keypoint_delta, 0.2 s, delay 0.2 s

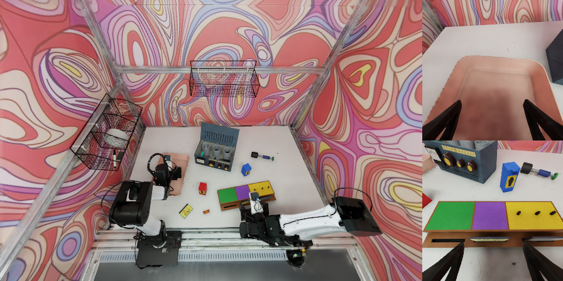R 193 822 263, -14 56 82, 98 -2 18, 87. L -240 836 482, -4 52 85, 100 5 2, 91. Camera 886, 0 77 64, 100 0 0

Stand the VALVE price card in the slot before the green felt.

R492511512496500494487509495 L500500500
